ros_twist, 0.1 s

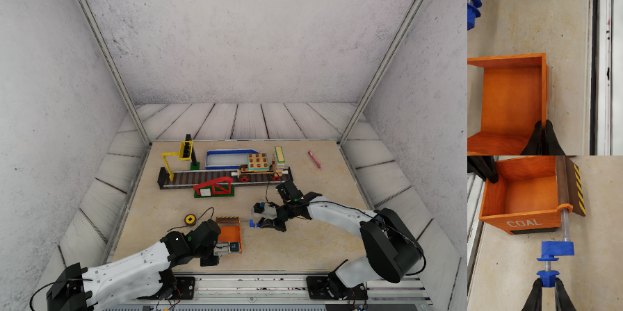R 205 -49 83, -9 69 -72, 100 3 -9, 14. L 111 106 69, 19 -49 -85, -98 -5 -19, 4. Camera -125 54 880, 66 1 -75, 0 -100 -1

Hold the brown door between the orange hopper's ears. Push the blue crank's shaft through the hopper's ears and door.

right_twist: {linear: {x: -0.002, y: 0.016, z: 0.002}, angular: {x: 0.00, y: 0.00, z: 0.00}}
right_gripper: {position: 0.000}
left_twist: {linear: {x: 0.000, y: 0.000, z: 0.000}, angular: {x: 0.00, y: 0.00, z: 0.00}}
left_gripper: {position: 0.000}
